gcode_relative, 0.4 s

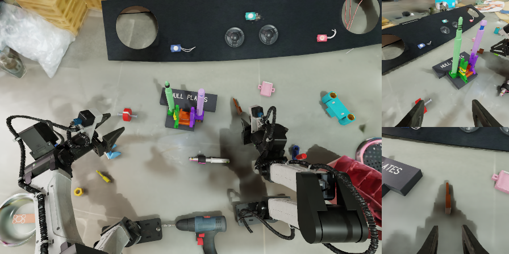R 331 -236 54, 86 11 -50, 13 -99 1, 30. L 326 212 225, 58 -74 -34, -79 -61 0, 60. Camera 87 17 829, 30 -5 -95, -15 -99 0

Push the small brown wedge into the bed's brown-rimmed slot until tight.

T1 G91 G1 X17.4 Y0.9 Z-3.5 A0.5 B-1.5 C-0.7 S29.0
T2 G91 G1 X0.0 Y0.0 Z0.0 A0.0 B0.0 C0.0 S60.0
